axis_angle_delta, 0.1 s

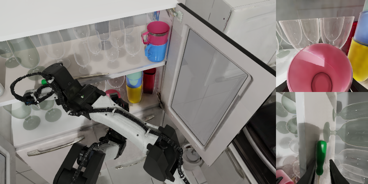R 516 109 312, 85 33 -41, 44 1 90, 28. L 522 -80 90, 99 -4 -11, -4 -100 -5, 75. Camera -30 -9 866, 58 -20 -79, -33 -94 0

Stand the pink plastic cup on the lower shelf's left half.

right position: -2.3 -1.4 1.6; rotation: -0.44 0.88 -0.17 1.0; gripper: 2.9
left position: -3.4 1.7 3.7; rotation: -0.73 -0.66 0.17 2.9; gripper: 6.7
